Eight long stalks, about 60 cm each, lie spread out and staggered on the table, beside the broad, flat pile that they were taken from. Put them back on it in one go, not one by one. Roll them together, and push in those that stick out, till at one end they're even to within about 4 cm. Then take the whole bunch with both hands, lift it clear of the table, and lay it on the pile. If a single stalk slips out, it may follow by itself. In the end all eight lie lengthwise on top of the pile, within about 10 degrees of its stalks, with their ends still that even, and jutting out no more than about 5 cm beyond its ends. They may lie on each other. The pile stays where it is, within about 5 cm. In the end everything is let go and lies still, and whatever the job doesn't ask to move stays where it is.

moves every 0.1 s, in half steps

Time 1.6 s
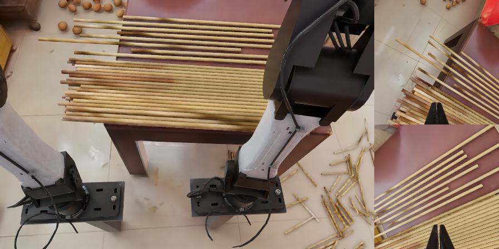C562 R545594390498586551584529454004 L426588383493585552580473554003

R503530561502536517500 L532536566506464481500
R501526564505536516500 L535538568504464480500
R502524565505536516500 L534536570506462481500
R502524563504536514500 L534534567505464482500
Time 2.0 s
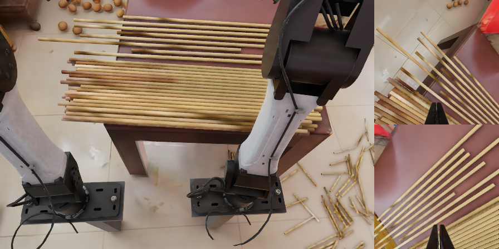C562 R546602399499587549571535439004 L434597393495586550566466566003

R501528564503536515500 L534532570505464482500
R501532564503538515500 L535528572506462481500
R501530560503536515500 L533520573510464483500
R501532560501536514500 L534520574510464483500
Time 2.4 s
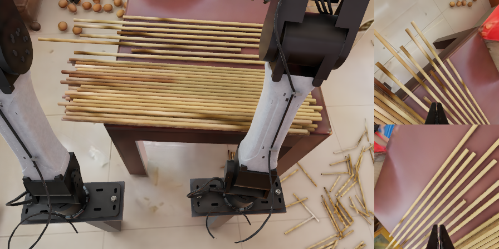C562 R547609407500588548556540427004 L441605401496588548553461576003

R501534560500538516500 L534524574508464482500
R501532560501536514500 L532524570507464483500
R500538557500536516500 L534528571507464483500
R500540557498538515500 L534532570505462482500
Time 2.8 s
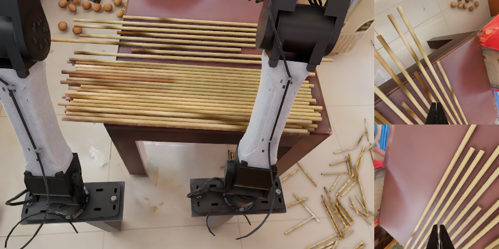C562 R548615415501588547539543419004 L448611410496588548537457582003

R499538555498536515500 L533530569505464482500
R499542555498536515500 L534534567505464482500
R499546552498538515500 L534538567505464482500
R498544549497536514500 L531536563504466484500
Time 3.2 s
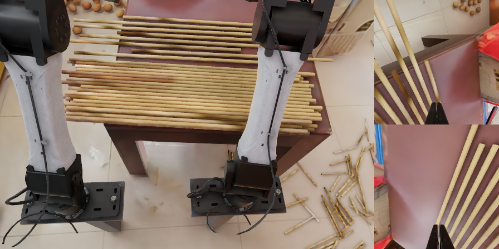C562 R548621422502589546523544414004 L453618418497588548523454586003

R500548550497534514500 L533540564504466484500
R500550550497534514500 L534544562503466486500
R499550543496530511500 L531544559503468486500
R497556542497524510500 L530550558503476490500
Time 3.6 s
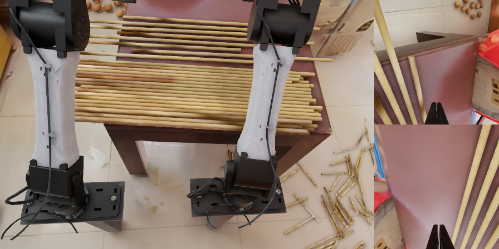C562 R549629431502589546505546411004 L461626428497588548506452588003

R497558542497516505500 L527554559504484493500
R497558542499510502500 L524556559505488496500
R496544532500506500500 L516540545503492499500
R496546516497504498500 L509542528502494501500
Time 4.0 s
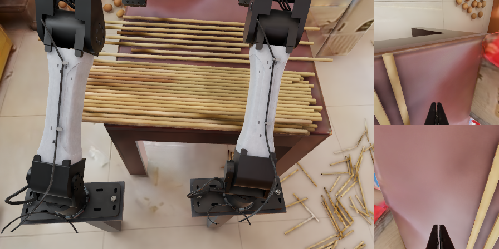C562 R549637437502589546499546411004 L465634435498587549501451587003

R495544509 L505540516499496502500
R493544508497502498500 L502542513
R494538506 L500538512
R495544502492500498500 L500538509
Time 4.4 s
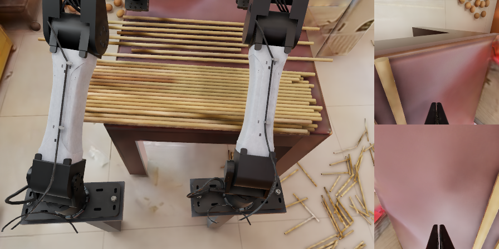C562 R549641438502589545498546411004 L465640437498588548500452588003

R494544499492500498500 L499528506500496504500
R494540499495500497500 L500524509
R495534497 L498532503
R494530499 L496534503
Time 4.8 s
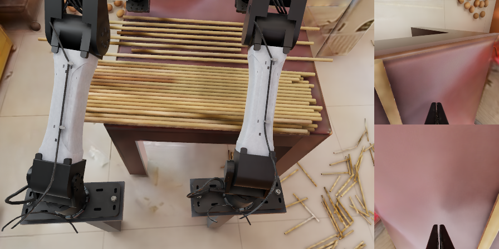C562 R549645438502589545498545411004 L466641438498587549500451587003

R493532496495500497500 L496538500496498503500
R493534496495500497500 L495540497494498503500
R494540494493500496500 L496544495494498503500
R493540492492500498500 L496540495494498503500
